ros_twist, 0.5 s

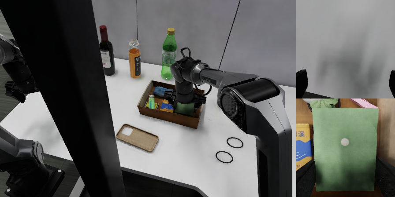R 385 -66 63, 24 -9 -97, -5 -100 8, 67. L 211 422 131, 15 8 -99, 23 -97 -4, 99. Camera -183 -91 653, 68 20 -70, 29 -96 0

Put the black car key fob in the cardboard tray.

right_twist: {linear: {x: -0.001, y: 0.001, z: -0.001}, angular: {x: 0.01, y: 0.00, z: 0.01}}
right_gripper: {position: 0.080}
left_twist: {linear: {x: 0.000, y: 0.000, z: 0.000}, angular: {x: 0.00, y: 0.00, z: 0.00}}
left_gripper: {position: 0.099}
